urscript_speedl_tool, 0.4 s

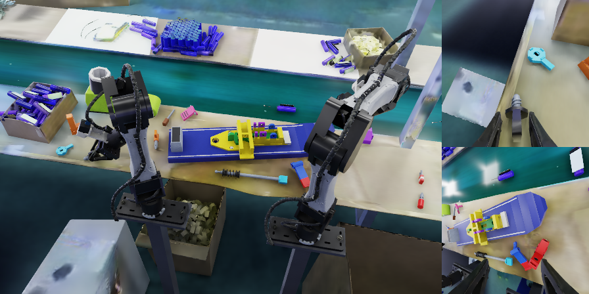R 336 781 812, -34 81 48, 86 48 -18, 64. L -404 942 817, -80 59 -8, -8 2 100, 35. Camera 970, 0 74 67, 100 0 0

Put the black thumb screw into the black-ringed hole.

speedl(in_tool([0.000, 0.000, 0.000, 0.00, 0.00, 0.00]), a=5) # right
rq_move(81) # right
speedl(in_tool([-0.001, -0.001, 0.001, 0.00, -0.01, 0.00]), a=5) # left
rq_move(255) # left
